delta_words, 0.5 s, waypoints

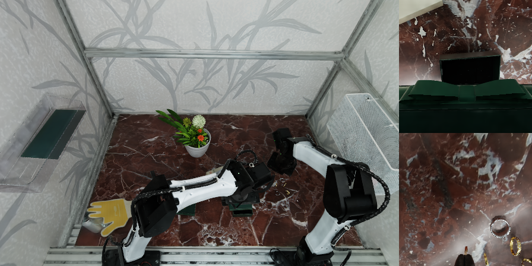R 359 825 459, 10 99 13, 81 0 -58, 1. L 162 770 309, 17 97 16, 98 -18 1, 84. Camera 885, 1 77 63, 100 -1 0

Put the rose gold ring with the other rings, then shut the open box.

R down 34 near 7 tipnear 2 cw 1 tipleft 1 close 1 L right 8 down 42 near 8 tipaway 1 close 2
